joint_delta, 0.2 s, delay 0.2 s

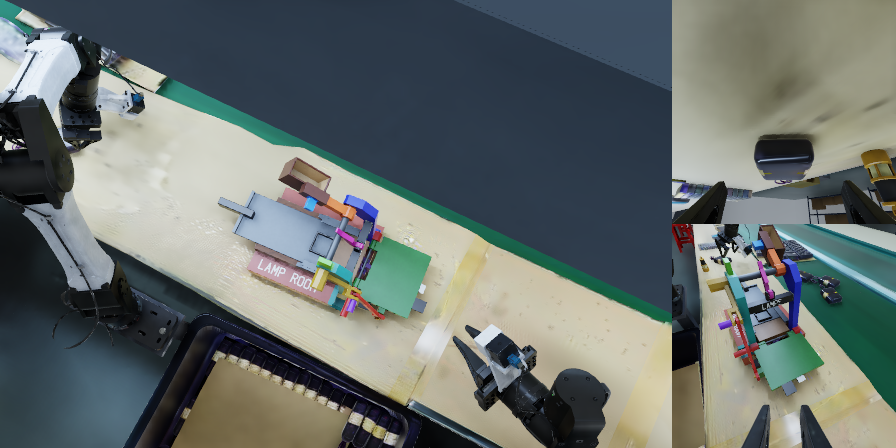R joints 27 49 33 -14 -35 -19, 209 -170 204, 37 84 -41, 91 -41 0, 23. L joints 33 117 87 -65 -26 79, 264 644 59, -31 33 -89, -74 -67 1, 86. Camera 64 -26 1053, 24 12 -96, 45 -89 0

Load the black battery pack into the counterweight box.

R500500500500500500501 L514513507508478523501
